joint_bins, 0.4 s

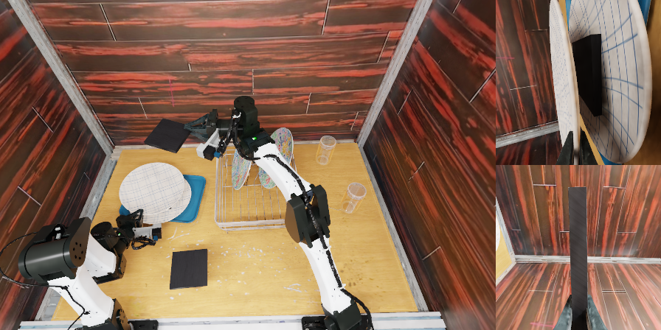R joints 27 137 135 4 -60 -91, 481 109 366, 4 100 1, -5 -1 100, 12. L joints 13 106 14 74 23 101, 369 329 65, 94 -17 -28, -26 12 -96, 6. Camera -110 -69 898, 64 0 -77, -2 -100 -2

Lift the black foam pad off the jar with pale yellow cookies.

132 131 130 132 128 130 0 127 129 127 125 125 127 0
